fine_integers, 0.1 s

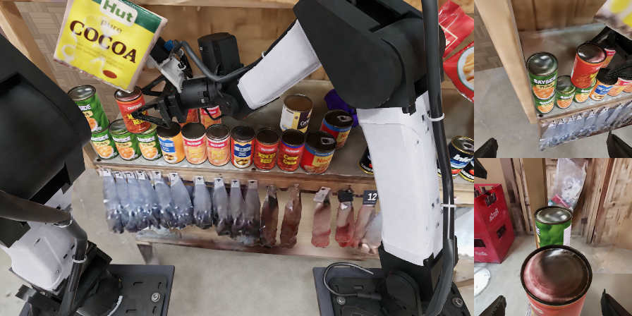R 333 213 154, 1 98 -18, 100 -1 -2, 75. L 203 355 222, 84 -26 -48, -29 -96 1, 86. Camera -129 12 494, 67 1 -74, 2 -100 0
33324,21282,15405,-13579,-13204,-11144,7452,20257,35535,22191,25451,-3789,15108,8550

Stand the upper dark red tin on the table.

33391,22229,15409,-13656,-13167,-11216,7486,20253,35538,22198,25442,-3787,15129,8594
